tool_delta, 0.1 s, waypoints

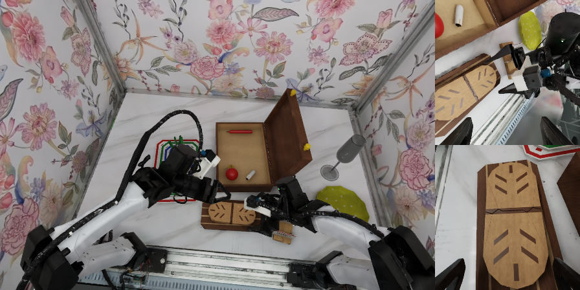R 135 849 256, -72 69 8, 15 5 99, 90. L 18 702 279, 79 61 2, 56 -72 -41, 70. Camera 899, 1 84 54, 100 -2 0

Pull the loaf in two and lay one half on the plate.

R521503494500509494501 L507499520497506545506
